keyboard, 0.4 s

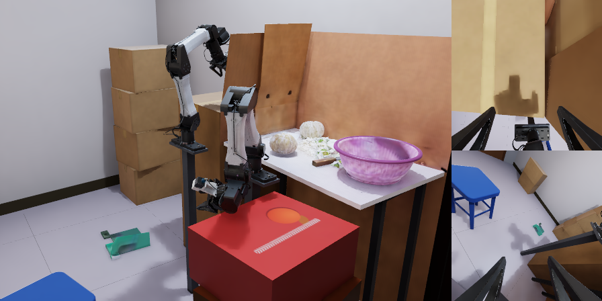R -92 645 1339, -80 45 41, 10 -58 81, 66. L 4 283 2017, 38 88 28, 63 -2 -78, 95. Camera 598, 0 32 95, 100 0 0

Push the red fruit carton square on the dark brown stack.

R> f23 s6 k3 q3 j2
